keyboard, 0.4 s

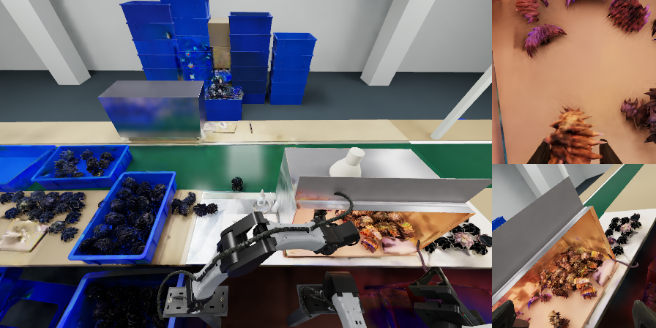R 411 436 82, 67 17 72, 60 45 -66, 93. L 270 710 343, 14 77 62, 97 1 -23, 41. Camera 805, 1 71 71, 100 -1 0

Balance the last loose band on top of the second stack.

L> f7 x24
